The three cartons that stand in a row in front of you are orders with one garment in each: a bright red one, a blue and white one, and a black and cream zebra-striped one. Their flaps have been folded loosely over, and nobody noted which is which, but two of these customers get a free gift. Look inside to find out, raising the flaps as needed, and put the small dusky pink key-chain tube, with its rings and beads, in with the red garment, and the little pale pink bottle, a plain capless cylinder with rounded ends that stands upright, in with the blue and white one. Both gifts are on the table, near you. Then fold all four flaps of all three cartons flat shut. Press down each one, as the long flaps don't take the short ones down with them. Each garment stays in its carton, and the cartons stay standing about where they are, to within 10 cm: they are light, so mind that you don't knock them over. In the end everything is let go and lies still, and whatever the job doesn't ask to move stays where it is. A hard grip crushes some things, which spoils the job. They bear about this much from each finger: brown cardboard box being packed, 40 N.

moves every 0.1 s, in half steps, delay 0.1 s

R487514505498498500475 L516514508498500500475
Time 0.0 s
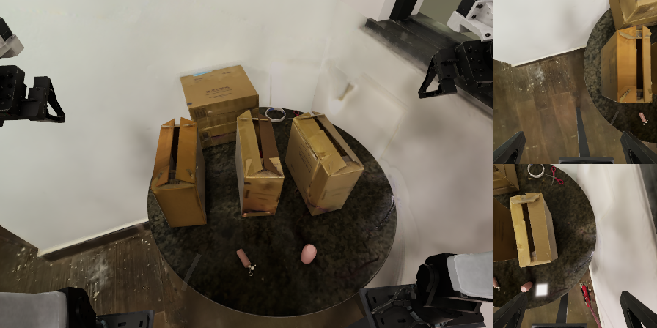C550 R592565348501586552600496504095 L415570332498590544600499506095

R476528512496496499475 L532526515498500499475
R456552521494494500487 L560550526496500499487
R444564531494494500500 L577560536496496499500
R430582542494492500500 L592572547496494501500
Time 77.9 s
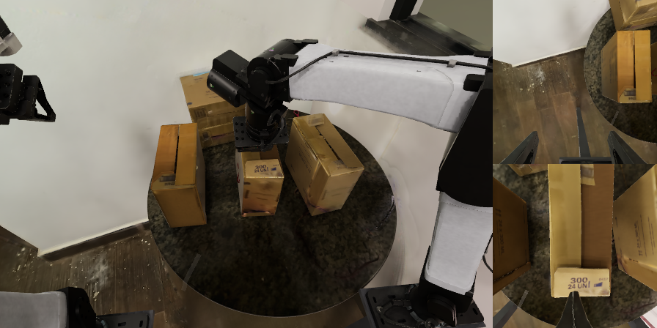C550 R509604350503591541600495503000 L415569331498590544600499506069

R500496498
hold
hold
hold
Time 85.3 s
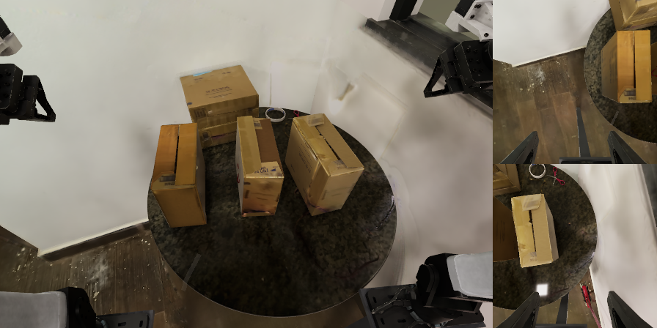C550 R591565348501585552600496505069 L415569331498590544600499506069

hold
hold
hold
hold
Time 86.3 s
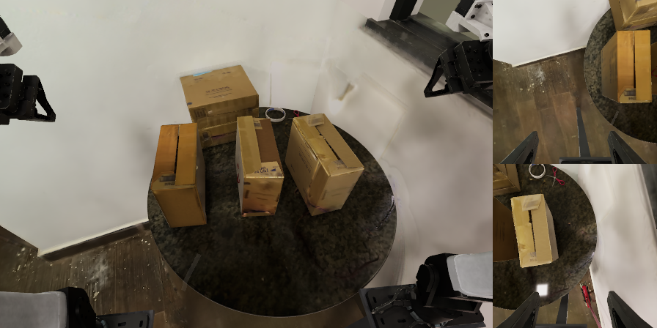C550 R591565348501585552600496505069 L415569331498590544600499506069

done
